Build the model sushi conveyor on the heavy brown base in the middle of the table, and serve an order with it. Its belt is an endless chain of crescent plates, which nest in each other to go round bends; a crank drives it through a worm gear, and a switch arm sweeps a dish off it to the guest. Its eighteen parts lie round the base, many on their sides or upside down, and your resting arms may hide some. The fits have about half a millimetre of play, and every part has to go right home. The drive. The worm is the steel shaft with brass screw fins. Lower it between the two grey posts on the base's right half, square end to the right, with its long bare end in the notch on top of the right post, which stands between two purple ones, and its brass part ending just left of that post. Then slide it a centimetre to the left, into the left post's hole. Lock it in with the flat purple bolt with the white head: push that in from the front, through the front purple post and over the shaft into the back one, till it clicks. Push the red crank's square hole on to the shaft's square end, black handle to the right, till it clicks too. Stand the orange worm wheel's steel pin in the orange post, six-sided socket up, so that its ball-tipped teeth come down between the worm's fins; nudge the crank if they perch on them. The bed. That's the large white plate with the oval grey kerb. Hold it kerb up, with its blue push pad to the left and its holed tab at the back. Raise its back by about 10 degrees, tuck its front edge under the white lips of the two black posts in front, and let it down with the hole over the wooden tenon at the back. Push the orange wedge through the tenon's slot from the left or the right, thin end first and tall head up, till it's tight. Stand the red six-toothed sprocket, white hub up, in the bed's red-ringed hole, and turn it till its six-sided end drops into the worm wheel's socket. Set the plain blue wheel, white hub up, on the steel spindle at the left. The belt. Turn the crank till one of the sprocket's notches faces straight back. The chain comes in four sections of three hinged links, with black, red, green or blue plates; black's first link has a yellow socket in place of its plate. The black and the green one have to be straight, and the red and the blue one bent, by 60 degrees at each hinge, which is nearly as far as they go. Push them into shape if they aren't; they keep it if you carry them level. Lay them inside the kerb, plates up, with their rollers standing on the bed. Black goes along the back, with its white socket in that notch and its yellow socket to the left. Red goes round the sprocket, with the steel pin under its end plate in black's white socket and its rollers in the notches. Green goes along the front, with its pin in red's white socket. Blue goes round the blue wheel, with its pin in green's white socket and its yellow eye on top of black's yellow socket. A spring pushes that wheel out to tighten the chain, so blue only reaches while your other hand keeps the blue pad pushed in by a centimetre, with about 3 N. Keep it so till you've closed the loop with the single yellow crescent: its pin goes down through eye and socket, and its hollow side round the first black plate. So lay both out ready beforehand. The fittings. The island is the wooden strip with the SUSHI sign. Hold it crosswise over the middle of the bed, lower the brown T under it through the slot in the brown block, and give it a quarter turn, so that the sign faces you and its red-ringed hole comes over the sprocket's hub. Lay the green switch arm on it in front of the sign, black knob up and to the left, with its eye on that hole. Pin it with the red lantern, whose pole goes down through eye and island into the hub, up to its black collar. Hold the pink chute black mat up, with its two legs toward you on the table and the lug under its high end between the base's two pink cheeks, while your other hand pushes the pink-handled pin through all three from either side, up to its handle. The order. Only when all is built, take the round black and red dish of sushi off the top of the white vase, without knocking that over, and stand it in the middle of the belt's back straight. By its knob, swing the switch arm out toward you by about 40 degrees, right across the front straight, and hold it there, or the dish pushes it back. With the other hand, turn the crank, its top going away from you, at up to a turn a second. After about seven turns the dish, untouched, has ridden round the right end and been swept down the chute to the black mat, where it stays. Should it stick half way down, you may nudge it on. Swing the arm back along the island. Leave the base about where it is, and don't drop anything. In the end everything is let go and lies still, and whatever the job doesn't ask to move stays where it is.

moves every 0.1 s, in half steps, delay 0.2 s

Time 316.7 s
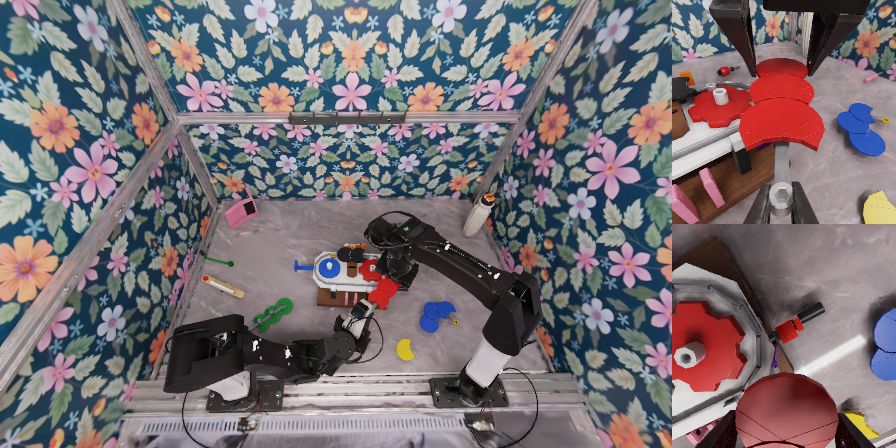C550 R543680356510598514583500443059 L524685331562525574577499436014

hold
L498502500500500500507
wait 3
R491500505500482500500
R483500512500464500500
R474500517502446500500
R466500520502434500500
R460502520500428500500 L498504500
